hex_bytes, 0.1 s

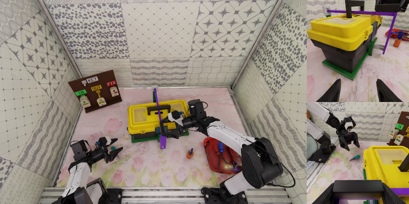R 39 681 374, -97 23 -11, -11 -2 99, 71. L -203 765 324, 80 20 57, 58 1 -81, 57. Camera 895, -2 78 62, 100 2 0

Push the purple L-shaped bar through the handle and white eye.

80481F7FE800800800ADE800800800800800800606
